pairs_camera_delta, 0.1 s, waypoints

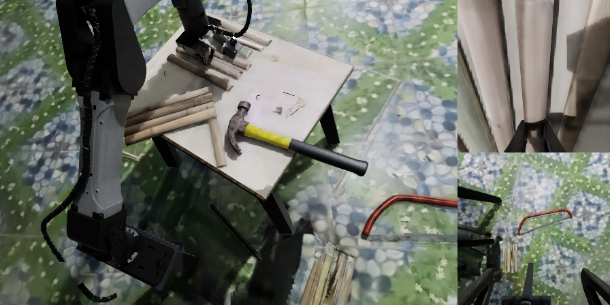R 448 4 187, 32 -3 95, 91 28 -30, 93. L -56 -245 720, 17 42 89, -56 79 -26, 20. Camera 547, -17 -42 -89

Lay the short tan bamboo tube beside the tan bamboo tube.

R: position x=+0 y=+0 z=+0 grip=+1 | L: position x=+0 y=+0 z=+0 rotation rx=+0.6 ry=+0.4 rz=-0.3 grip=+12
